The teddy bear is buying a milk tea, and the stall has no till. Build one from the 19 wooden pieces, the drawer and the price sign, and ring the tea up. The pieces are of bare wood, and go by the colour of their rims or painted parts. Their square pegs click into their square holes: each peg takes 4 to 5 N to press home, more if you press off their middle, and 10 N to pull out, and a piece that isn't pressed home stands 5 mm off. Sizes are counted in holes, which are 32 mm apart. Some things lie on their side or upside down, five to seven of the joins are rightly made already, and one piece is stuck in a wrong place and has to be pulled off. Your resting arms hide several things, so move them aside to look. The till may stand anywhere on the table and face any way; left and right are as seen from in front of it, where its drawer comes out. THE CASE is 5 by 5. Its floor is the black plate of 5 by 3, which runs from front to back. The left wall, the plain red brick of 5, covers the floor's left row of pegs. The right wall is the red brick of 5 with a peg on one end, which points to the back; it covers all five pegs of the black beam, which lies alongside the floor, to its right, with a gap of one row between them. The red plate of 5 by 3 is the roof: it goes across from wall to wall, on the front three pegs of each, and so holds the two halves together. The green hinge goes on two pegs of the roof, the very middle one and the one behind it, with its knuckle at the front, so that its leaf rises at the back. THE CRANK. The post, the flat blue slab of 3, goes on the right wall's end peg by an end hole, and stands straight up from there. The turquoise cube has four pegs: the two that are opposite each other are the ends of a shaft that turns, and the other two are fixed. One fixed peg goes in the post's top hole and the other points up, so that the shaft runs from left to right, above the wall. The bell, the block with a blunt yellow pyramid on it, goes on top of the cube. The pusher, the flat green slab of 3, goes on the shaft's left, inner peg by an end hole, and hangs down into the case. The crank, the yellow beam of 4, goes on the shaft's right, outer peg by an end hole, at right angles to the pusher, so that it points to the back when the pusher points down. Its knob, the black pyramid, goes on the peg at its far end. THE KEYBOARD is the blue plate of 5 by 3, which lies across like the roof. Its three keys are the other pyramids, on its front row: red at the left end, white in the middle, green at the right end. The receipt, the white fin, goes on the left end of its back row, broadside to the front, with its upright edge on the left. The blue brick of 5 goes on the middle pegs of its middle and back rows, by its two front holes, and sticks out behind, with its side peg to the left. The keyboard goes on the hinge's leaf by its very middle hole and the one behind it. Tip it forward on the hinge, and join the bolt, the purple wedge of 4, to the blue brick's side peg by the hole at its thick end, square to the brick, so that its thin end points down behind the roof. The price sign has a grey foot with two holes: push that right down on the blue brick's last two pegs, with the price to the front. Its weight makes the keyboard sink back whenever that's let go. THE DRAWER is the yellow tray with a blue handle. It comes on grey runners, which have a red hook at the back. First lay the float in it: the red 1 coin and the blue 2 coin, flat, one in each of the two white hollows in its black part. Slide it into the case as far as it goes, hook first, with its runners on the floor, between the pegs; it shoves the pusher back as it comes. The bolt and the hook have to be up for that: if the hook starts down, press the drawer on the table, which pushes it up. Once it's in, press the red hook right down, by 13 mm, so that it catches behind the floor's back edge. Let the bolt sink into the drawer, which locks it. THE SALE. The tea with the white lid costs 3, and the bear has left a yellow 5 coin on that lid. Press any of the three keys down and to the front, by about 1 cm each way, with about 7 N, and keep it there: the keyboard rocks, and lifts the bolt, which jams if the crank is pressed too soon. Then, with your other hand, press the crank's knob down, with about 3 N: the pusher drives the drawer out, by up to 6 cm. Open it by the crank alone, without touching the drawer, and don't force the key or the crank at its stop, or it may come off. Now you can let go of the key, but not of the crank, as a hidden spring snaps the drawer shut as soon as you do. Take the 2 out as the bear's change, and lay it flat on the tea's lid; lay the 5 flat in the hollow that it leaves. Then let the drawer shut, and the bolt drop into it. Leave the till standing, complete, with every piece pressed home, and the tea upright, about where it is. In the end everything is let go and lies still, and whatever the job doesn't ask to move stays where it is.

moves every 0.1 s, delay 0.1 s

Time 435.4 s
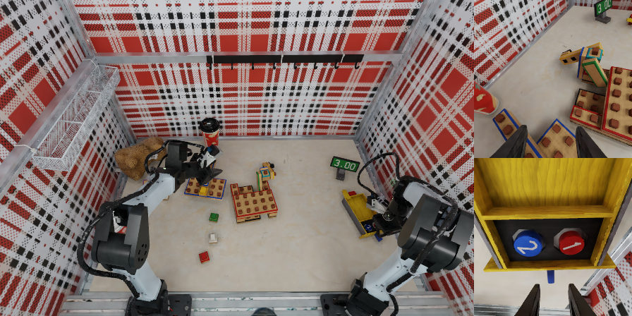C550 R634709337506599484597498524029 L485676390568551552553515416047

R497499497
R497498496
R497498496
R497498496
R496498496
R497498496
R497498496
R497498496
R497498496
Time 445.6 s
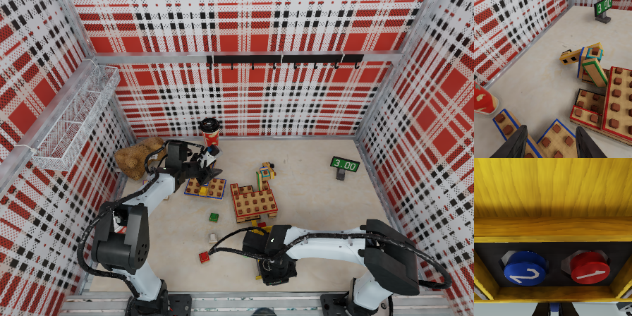C550 R534710297506598480598498518008 L485676390568551552553515416047

R495507500502499503493
R495508500502499503493
R495505500502499502493
R494501501502499502493
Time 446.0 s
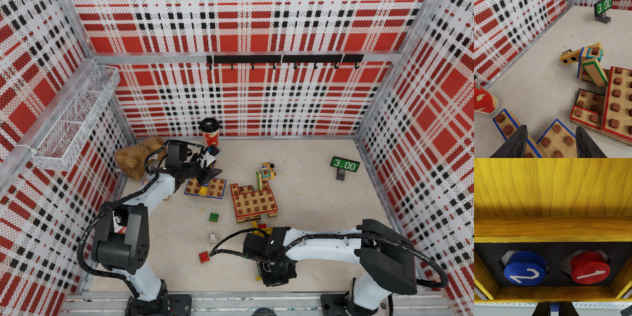C550 R534713297506598480598498517008 L485676390568551552553515416047

R494499501502498503493
R495497501502498503493
R495497500502498503493
R496497500502498502493
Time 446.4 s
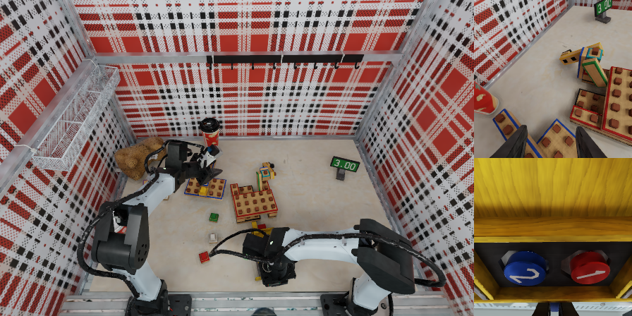C550 R534714297505598481599498517008 L485676390568551552553515416047

R496497500502498502493
R496497500502498502493
R496497500502498502493
R496497500502498502493
R496497501502499502493
R497497502
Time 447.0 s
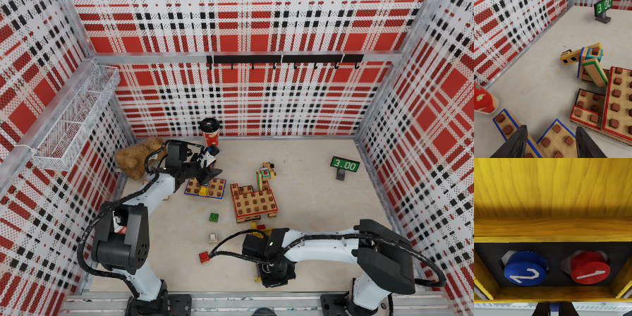C550 R533714297505598481598498518008 L485676390568551552553515416047

R497497503
R498497502
R498497502
R498497503
R498497502
R498497502
R498497502
R498497503
R498497503
R498497502
R498497502
R498497502
R498497503
R498497503
R498498502
R498500502
R498502502
R499503502
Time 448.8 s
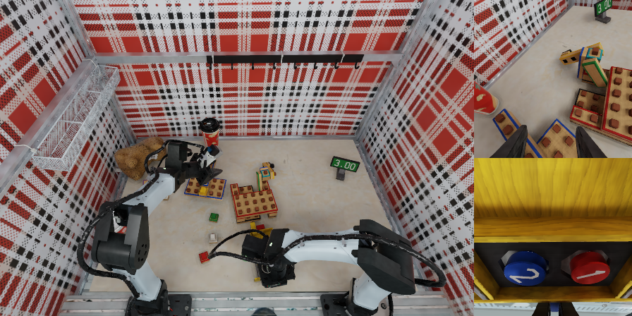C550 R532714297504598481598499518008 L485676390568551552553515416047

R500505501
R501507500
R502507500
R502507500
